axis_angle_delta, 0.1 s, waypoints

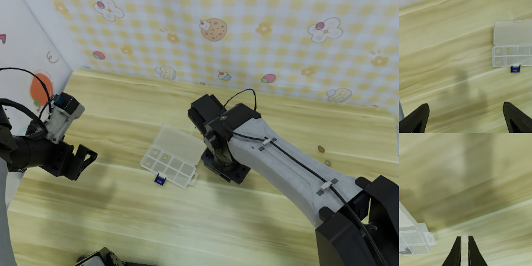R 258 1 65, 0 1 -100, -49 -87 0, 10. L 250 329 169, 43 -19 -88, -39 -92 1, 91. Camera 61 10 723, 40 9 -91, 11 -99 -5

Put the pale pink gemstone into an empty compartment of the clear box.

right position: 0.4 5.3 0.6; rotation: 0.14 -0.20 -0.97 2.2; gripper: 0.0
left position: 0.0 0.0 0.0; rotation: 0.57 -0.80 -0.19 0.2; gripper: 9.2
